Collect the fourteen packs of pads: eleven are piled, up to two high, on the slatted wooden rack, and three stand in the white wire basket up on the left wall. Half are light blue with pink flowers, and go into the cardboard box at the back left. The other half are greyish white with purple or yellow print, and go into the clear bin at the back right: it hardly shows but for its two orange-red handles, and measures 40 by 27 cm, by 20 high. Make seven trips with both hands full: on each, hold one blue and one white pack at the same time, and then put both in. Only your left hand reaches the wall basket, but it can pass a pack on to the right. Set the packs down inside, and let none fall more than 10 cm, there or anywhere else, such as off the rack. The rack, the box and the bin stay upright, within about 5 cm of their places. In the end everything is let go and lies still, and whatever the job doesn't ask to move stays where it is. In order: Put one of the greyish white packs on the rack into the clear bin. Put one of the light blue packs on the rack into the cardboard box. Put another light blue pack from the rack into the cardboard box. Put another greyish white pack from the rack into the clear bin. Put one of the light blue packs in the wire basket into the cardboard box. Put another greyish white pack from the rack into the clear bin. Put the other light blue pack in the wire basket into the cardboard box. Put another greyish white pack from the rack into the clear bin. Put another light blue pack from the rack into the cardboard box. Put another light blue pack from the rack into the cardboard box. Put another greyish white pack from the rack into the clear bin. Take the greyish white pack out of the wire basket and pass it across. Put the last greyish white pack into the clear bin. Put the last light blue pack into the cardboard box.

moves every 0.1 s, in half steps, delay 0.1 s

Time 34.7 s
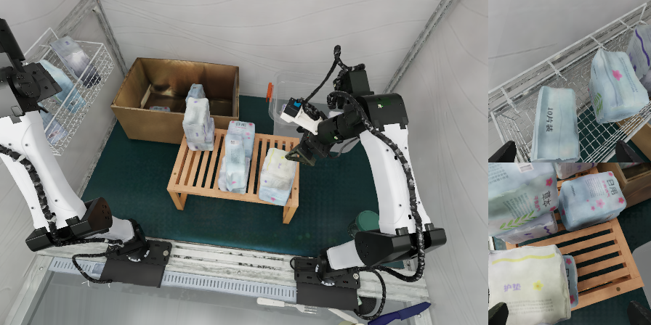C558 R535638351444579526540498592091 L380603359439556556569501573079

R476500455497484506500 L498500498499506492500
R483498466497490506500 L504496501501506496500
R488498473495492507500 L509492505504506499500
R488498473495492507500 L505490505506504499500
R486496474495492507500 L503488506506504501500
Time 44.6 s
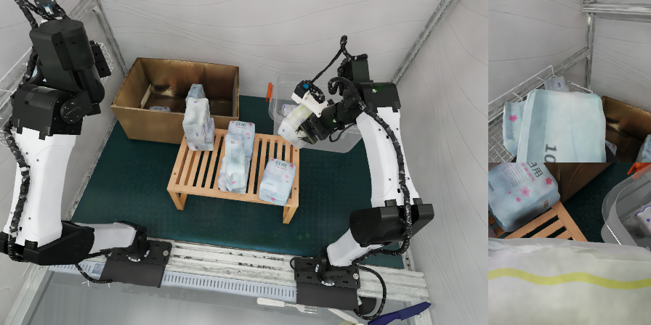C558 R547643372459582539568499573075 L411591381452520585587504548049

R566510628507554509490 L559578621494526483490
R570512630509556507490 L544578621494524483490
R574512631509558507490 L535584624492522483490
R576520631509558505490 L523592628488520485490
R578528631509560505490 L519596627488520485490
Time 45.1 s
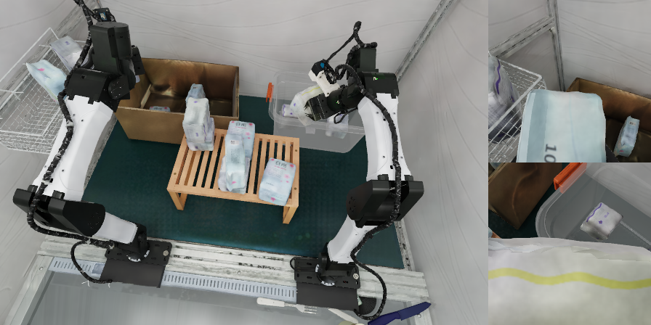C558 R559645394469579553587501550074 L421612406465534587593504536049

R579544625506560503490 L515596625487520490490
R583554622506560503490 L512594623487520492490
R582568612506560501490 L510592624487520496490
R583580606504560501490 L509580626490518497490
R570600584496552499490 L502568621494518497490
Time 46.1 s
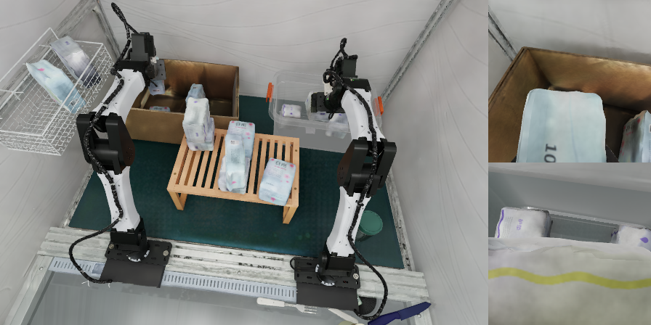C558 R578678422497586551600503501074 L420662452483561578598506516049

R513610510473518494490 L473606570489520489490
R509606505473514494490 L474600564490520487490
R506598501475512495490 L483584553494518489490
R504592499477510495490 L487568542497516490490
R504582497481508496490 L494552531499512492490
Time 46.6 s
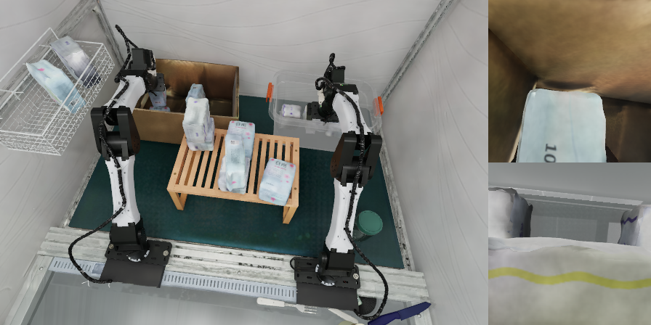C558 R579697425500592538600502495074 L414689463493571570600502507049

R504574497483508496490 L496540529503510494490
R501564496487506496490 L497528523505506495490
R502560498489506495490 L494524519506504497490
R501554496489506495490 L494520515506502497490
R503556496489506495490 L493524511
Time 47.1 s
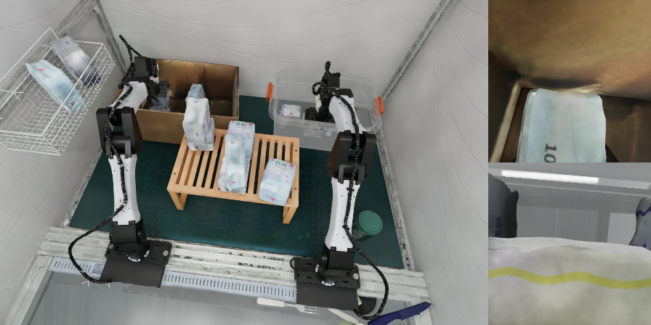C558 R579705425500594533600502494074 L414699467498572569600500503049

R504550497491506495490 L493522505
R502540498493506495490 L492522501
R502532500495506495490 L492520499
R502528500495504495490 L494522497
R502530498495504495518 L494522497497502496523
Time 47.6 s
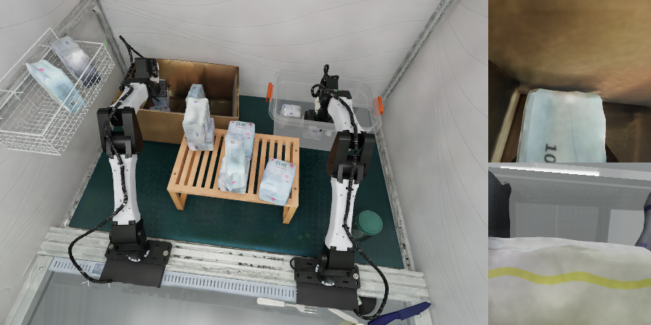C558 R579708425500595531600502493074 L414699468498570571600500503049

R502530498495504495518 L493522495497502496523
R502528498495504495513 L493520495496502499516
R501524496494504497500 L496514497
R503520494496502497500 L500506498
R503510494
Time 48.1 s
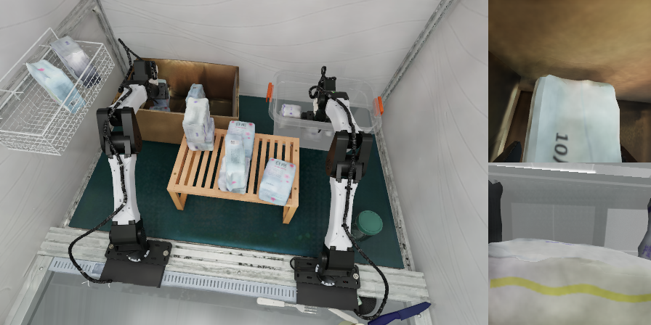C558 R579711425503595530600500492091 L413702468499571571600499502070

R501500496 L504494499
R499496496 L502494500
R499470494 L503470490
R499448492 L503446479
R498412486502500502500 L503406463
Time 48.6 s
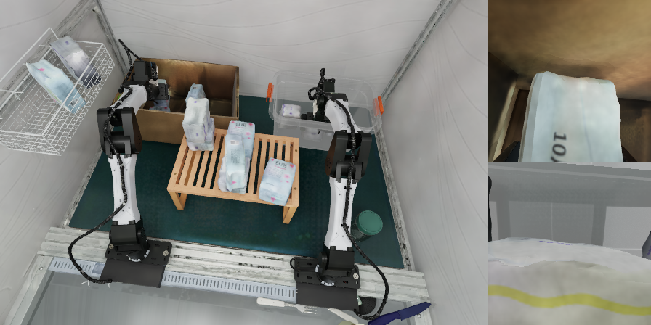C558 R580713425503596528600499491091 L413703467499572570600499502070

R498374486508500501500 L502364451
R498388488508500501500 L501366462506500499500
R498410488508500501500 L501392478510498501500
R499436490506500501500 L500442486
R499452492 L500478488
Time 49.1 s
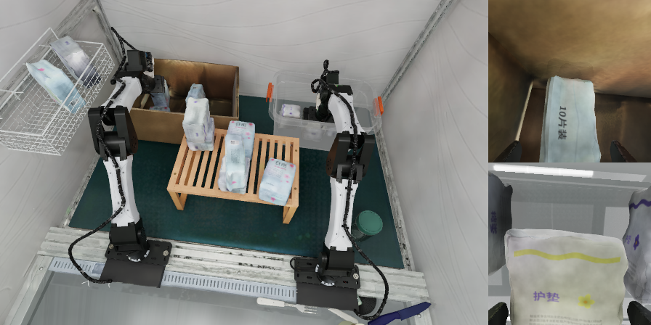C558 R580703424504596529600499491091 L413688463499571571600499502070

R499458494 L500484488
R497456496 L498482488
R498456500508500501500 L499478492
R499460504508500499500 L499472496
R501474504506500499500 L500470498
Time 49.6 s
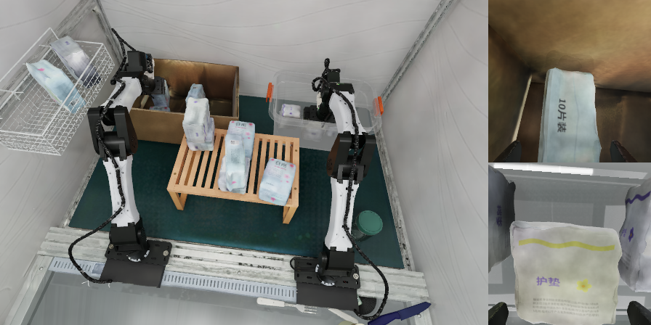C558 R580699423504596529600499491091 L413689461500572569600499502070

R500494502 L498478500
R500512498 L498492500
R500514498 L498504502
R500514498 L498510502
R500514498 L498510502
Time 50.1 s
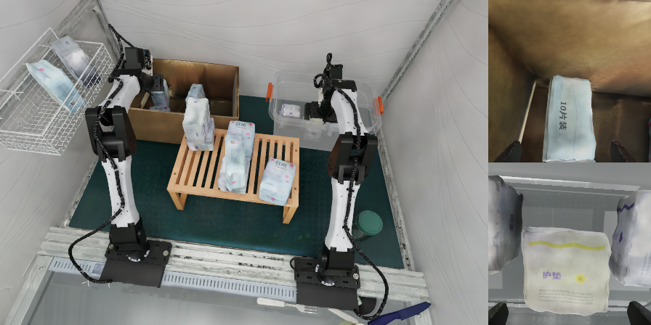C558 R580695423504595532600499491091 L413685461499570571600499502070

R500514498 L498510502
R500512498 L500510502
R500514498 L500510502
R500512498 L500510502
R500512500 L500508502
R498512500 L500508502
R500512500 L500508502
R495472495504500499500 L513476492
R490434489510500501500 L528442480
R468398488526504501500 L542408454504488501508
R450360489540506499500 L559370432510480503508
R427326494556510499500 L563338411519470504500
R412308508568512497500 L552330402525462505500
R401328499566510495500 L522350396523458503500
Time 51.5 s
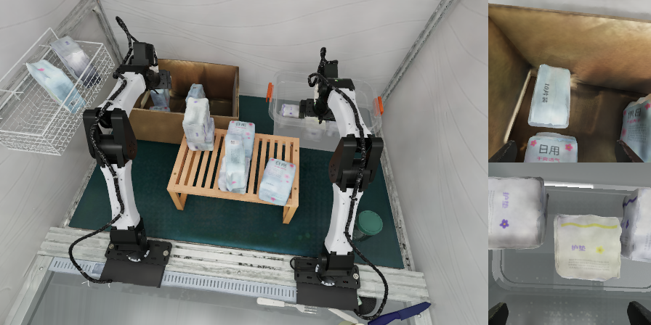C558 R570682418504591542600500490091 L423671451492569572599500511078

R397352487558508494500 L500376391519454504500
R395378472548504494500 L479390388515456504500
R396388459542502494500 L471392385515456504500
R397390451540502497500 L468388379515458506500
R396386447540502499500 L465386377515460508500
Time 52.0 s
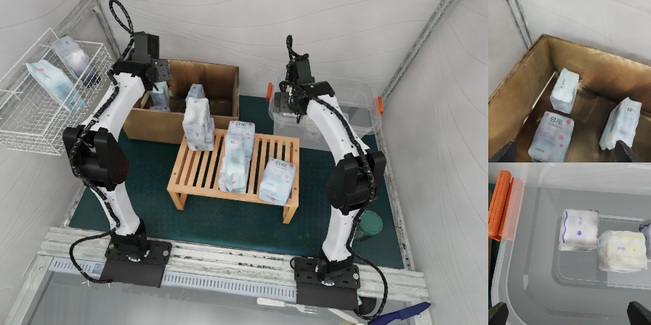C558 R544662410505577563600497495091 L425646432474557578594499533078

R398384447540502501500 L465392376511460511500
R398386447541502503500 L463398374510460511500
R398392445541502503500 L457400375508460513500
R398392443539504505500 L451390373510460513500
R397388441542504509500 L436386371510462515500
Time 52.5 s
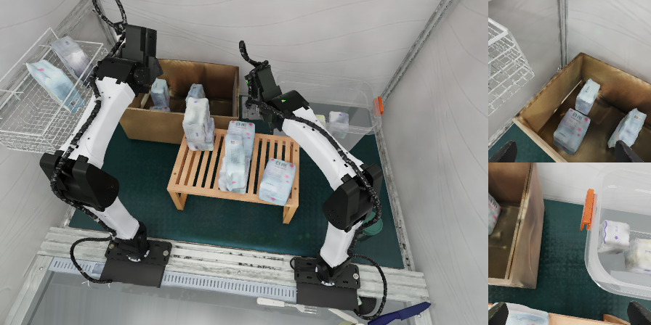C558 R517649396501566575600495503091 L422626412455548576585498552078

R397380441542504513500 L428388368508462517500
R399388441542504513500 L410402373504464516500
R395398441542506515500 L399414380500466516500
R396428447536508511500 L390440400496470513500
R395452457532510510500 L384458417491472509500
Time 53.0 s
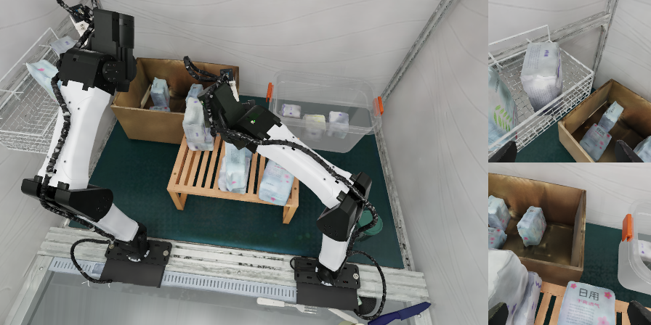C558 R491635380492551586599496511091 L409604393439538569574496568078

R413468471525512509500 L399476439486480504500
R431474479521514507500 L418486459484488498500
R452470488519516508500 L442498475481496494500
R466470490515518506500 L457510492479500493500
R483476494510516503500 L474520499479504493500
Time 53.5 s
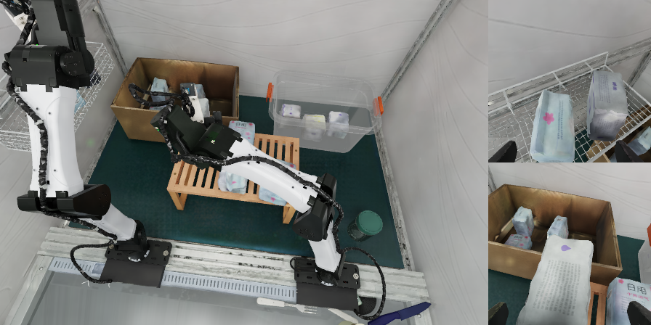C558 R471634372491542590599496511091 L389597382428538558561495579078

R492482497508514501500 L482520498479504493500
R504488501506512499500 L493518495483504494500
R511486505506510501500 L499512494487504496500
R513484504506510501500 L501516492488504498500
R511482505506508503500 L501512494490504499500
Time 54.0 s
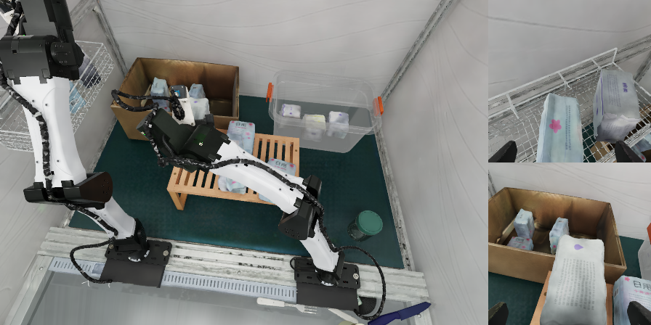C558 R467634371494541591600495508091 L385598383429543556561497579078

R509480505506508503500 L499510494490504499500
R507480505506508503500 L499510494492502499500
R507484505506506503500 L499506496492502501500
R504492503 L502504498
hold
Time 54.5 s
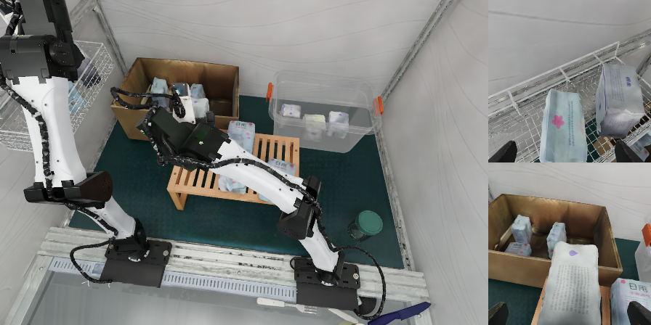C558 R468632371497539592600497505091 L385599382430546555561499579078

hold
hold
hold
hold
R500520516496498501500 L489516508497496494500
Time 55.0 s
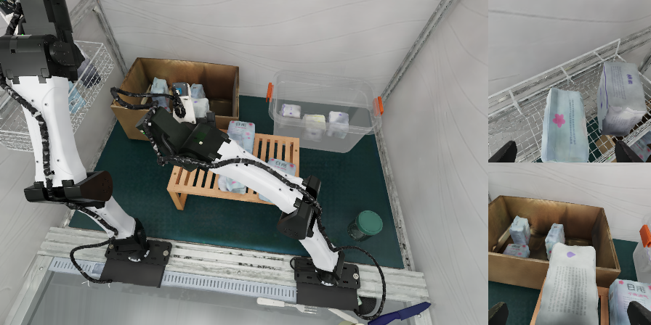C558 R468631372497538592600496504091 L385599382430546555562500579078

R502538530490496499500 L478534513495492491500
R504556546486496500500 L466556521490492485500
R504558558482496502500 L463570525487494481500
R499550553484494504500 L471564526492496483500
R490556548482492502500 L476560529494498483500
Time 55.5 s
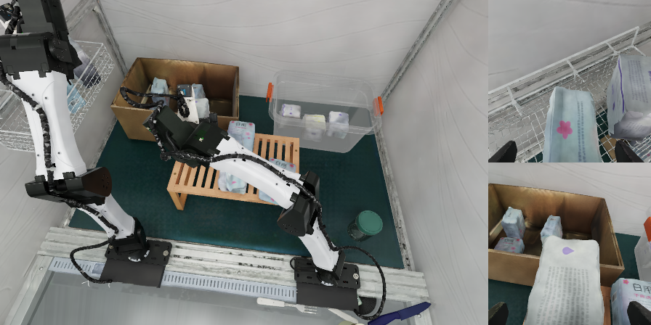C558 R470639378499543590600495503091 L380607384431554548559503581078

R483564543482492502500 L476556531496500482500
R483564539482492500500 L478546529498500484500
R485552536486492500500 L479542527498500486500
R489526524490494503500 L491528521501500490500
R492504513495494505500 L496516515503500494500
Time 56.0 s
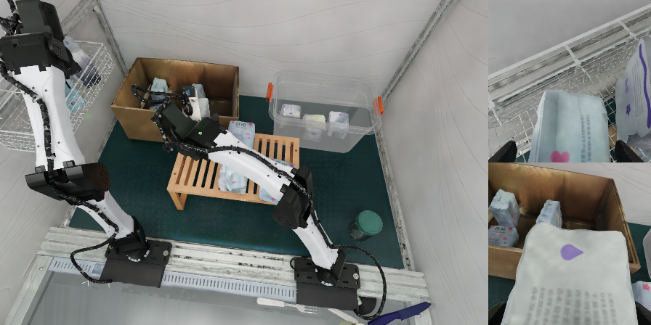C558 R469650385499550586600495504091 L376616387436562544558502581078

R493504509494494503500 L497508510
R495504507496494503500 L497506506
R495504509496496503500 L497506506
R495504509496496501500 L497504504
R497502506496496501492 L496500503504498499492
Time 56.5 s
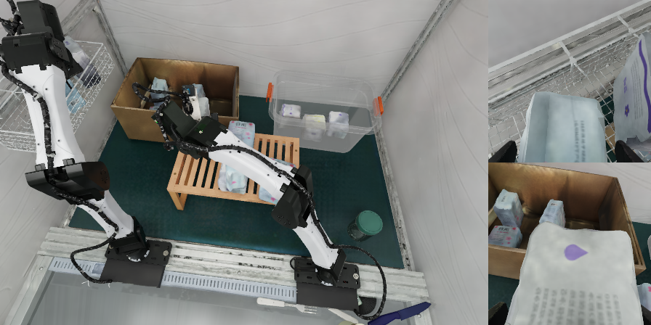C558 R469651385497551586600497505091 L376618389437564545559501581078

R499502504498498500492 L498496500504498499492
R502504500498498498484 L498498498502498500484
R502502498498500498484 L500496498502498500484
R502502498500500498484 L499496496502500500484
R502502498500500498484 L500496498500500500484
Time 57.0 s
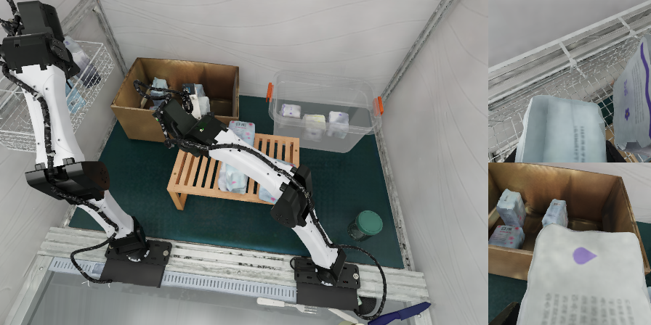C558 R468651386495552585600498507072 L375618389437563545558500581055

R502502500500500498484 L502498498500500502484
R502502500500500498492 L502498498500500502484
R502502500500500498492 L502498498500500500484
R502502500500500498492 L502498498500500500484
L502498498500500500492
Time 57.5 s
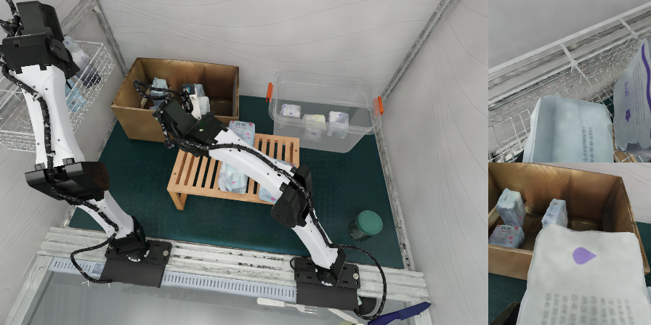C558 R468651386495552585600497507071 L375618389437563545558500582045

L502498498500500500492
R504492499 L504476487500500502492
R504482497502500500490 L505452477503500506490
R506474497504500499490 L505430465508500511490
R506466499506500501490 L504430457508500517490
